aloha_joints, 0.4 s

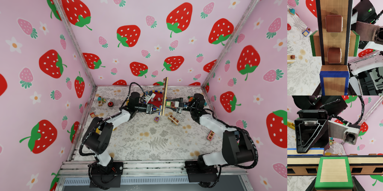R joints 9 84 47 27 -67 -44, 333 -93 268, 24 97 -7, 81 -16 57, 43. L joints -28 98 60 22 66 -40, 297 -33 248, -9 -99 -11, -58 -4 82, 31. Camera -114 86 904, 63 -2 -78, -2 -100 2
[-0.490, 1.713, 1.039, 0.378, 1.143, -0.696, 0.33, 0.155, 1.464, 0.812, 0.479, -1.162, -0.771, 0.46]

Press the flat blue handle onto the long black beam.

[-0.490, 1.713, 1.039, 0.375, 1.141, -0.696, 0.00, 0.063, 1.391, 0.816, 0.286, -1.166, -0.766, 0.47]
